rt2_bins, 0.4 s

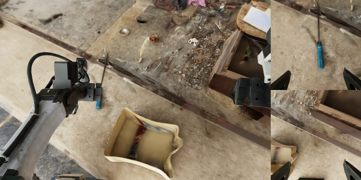R 278 -262 318, 47 2 -88, 0 -100 -2, 92. L 350 255 160, 63 6 -77, 5 -100 -4, 92. Camera 9 2 729, 53 9 -85, 12 -99 -3

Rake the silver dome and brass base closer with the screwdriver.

0 128 128 128 128 128 128 0 119 120 89 127 112 133 0
